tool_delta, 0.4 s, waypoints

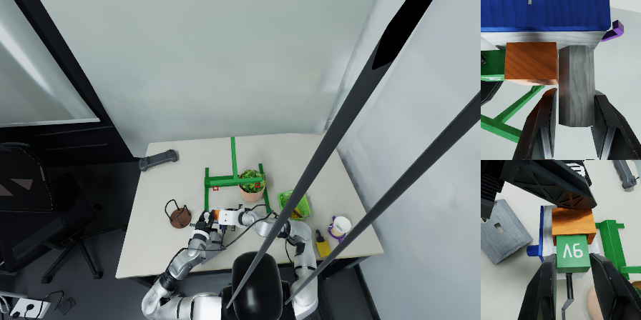R -62 808 362, -65 65 39, 7 -46 88, 26. L -133 802 376, 18 15 97, -96 24 15, 24. Camera 1023, -1 78 62, 100 1 0

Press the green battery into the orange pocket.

R501499494500500500512 L499502500500500500476
